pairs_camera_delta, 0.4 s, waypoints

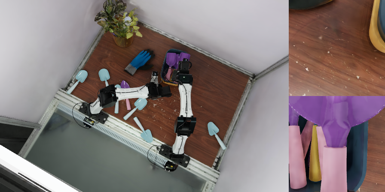R 225 -127 1388, 6 -15 99, 96 27 -2, 23. L 57 -65 1416, 1 -32 95, 100 8 2, 42. Camera 1482, 0 -23 -97

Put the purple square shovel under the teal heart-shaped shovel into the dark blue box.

R: position x=-26 y=-40 z=+2 rotation rx=-0.3 ry=+2.8 rz=+0.7 grip=-6 | L: position x=-51 y=+39 z=-16 rotation rx=+0.8 ry=-4.2 rz=-5.2 grip=+1
